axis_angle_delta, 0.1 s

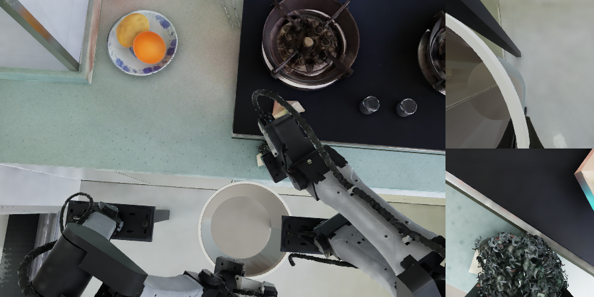R 183 -135 17, 24 12 -96, 54 -84 3, 54. L -104 -61 -38, 10 -39 -91, -98 10 -15, 12. Camera 49 -9 816, 18 1 -98, 7 -100 0

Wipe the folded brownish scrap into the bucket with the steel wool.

right position: -0.2 2.5 0.6; rotation: 0.12 0.00 0.99 16.4; gripper: 4.9
left gripper: 0.0
